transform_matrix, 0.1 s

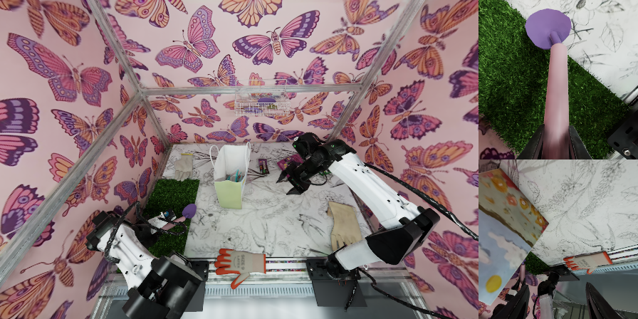R 256 -106 242, -2 46 -89, -68 -65 -33, 55. L 130 394 132, 35 -18 -92, -79 -59 -18, 24. Camera -52 71 797, 63 0 -77, -1 -100 -1
right matrix: 0.729 -0.684 -0.016 0.256 -0.600 -0.651 0.464 -0.106 -0.328 -0.329 -0.886 0.242; gripper: 0.055
left matrix: 0.513 -0.786 0.345 0.130 -0.787 -0.591 -0.177 0.394 0.343 -0.181 -0.922 0.132; gripper: 0.024

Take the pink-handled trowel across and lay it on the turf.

right matrix: 0.729 -0.684 -0.016 0.256 -0.601 -0.651 0.464 -0.106 -0.328 -0.329 -0.886 0.242
left matrix: 0.599 -0.524 0.605 0.149 -0.531 -0.826 -0.189 0.425 0.599 -0.208 -0.773 0.112; gripper: 0.013
